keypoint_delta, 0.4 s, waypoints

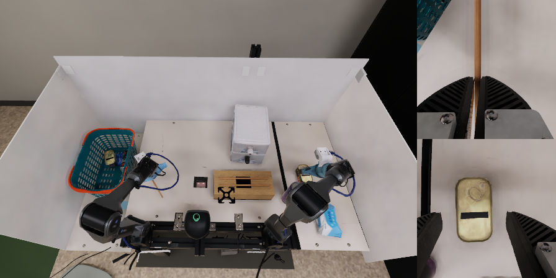R 490 929 448, -1 91 41, 100 0 2, 71. L -278 964 435, -20 95 25, 83 3 56, 6. Camera 1178, 0 83 56, 100 0 0

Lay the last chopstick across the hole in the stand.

R500500500496500500505500500 L502491501497497504507499511
